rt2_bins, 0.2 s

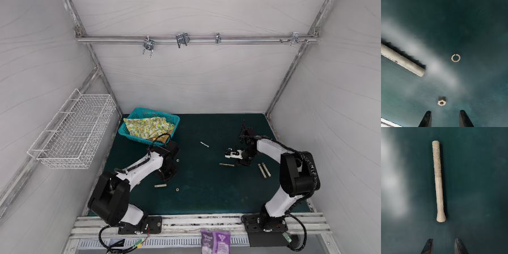R 305 -225 44, 7 25 -97, 97 -22 1, 22. L 206 168 74, 0 -8 -100, 72 -70 5, 27. Camera -126 68 882, 65 -2 -76, -2 -100 1

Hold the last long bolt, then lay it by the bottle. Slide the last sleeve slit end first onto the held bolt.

0 128 127 128 128 127 127 195 125 134 123 130 128 156 178
